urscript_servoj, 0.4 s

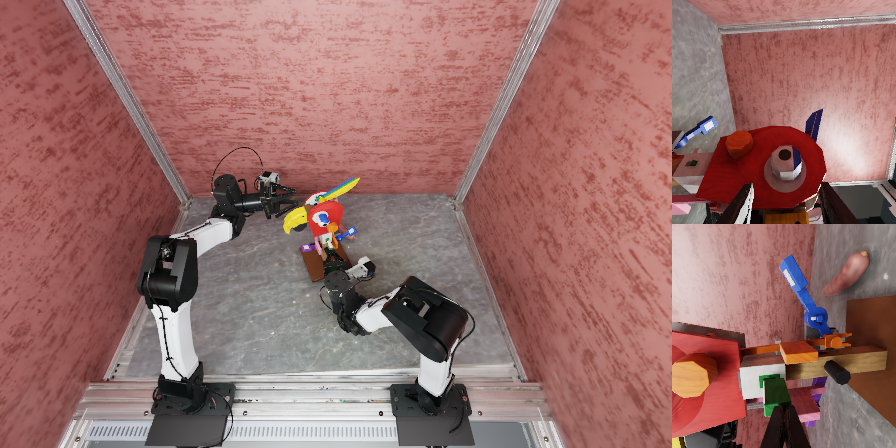R joints 48 104 37 57 38 97, 367 -49 148, 98 16 -13, -13 -4 -99, 0. L joints -7 121 86 40 72 -92, 485 69 273, 16 -99 2, -6 1 100, 44. Camera -124 -60 889, 64 0 -77, 0 -100 0
servoj([0.8399, 1.8110, 0.6375, 0.9887, 0.6694, 1.6908]) # right
rq_move(255) # right
servoj([-0.1299, 2.1129, 1.4943, 0.7065, 1.2645, -1.6012]) # left
rq_move(131) # left

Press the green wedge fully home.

servoj([0.8299, 1.8286, 0.6760, 0.9834, 0.6594, 1.6844]) # right
